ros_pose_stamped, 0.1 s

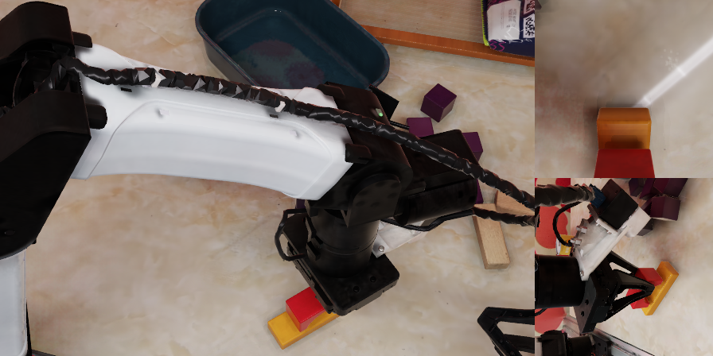R 109 -129 163, 51 72 -46, -4 -52 -85, 44. L 166 15 51, 0 0 -100, -71 -71 0, 27. Camera -128 10 699, 53 13 -84, 24 -97 0
right_pose: {position: {x: 0.1091, y: -0.1289, z: 0.1632}, orientation: {x: -0.843, y: 0.148, z: -0.220, w: 0.469}}
right_gripper: {position: 0.0444}
left_pose: {position: {x: 0.1660, y: 0.0148, z: 0.0512}, orientation: {x: -0.924, y: 0.382, z: 0.001, w: 0.001}}
left_gripper: {position: 0.0272}

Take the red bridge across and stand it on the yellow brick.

right_pose: {position: {x: 0.1089, y: -0.1288, z: 0.1631}, orientation: {x: -0.843, y: 0.148, z: -0.219, w: 0.469}}
right_gripper: {position: 0.0442}
left_pose: {position: {x: 0.1651, y: 0.0155, z: 0.0531}, orientation: {x: -0.924, y: 0.382, z: 0.001, w: 0.001}}
left_gripper: {position: 0.0158}
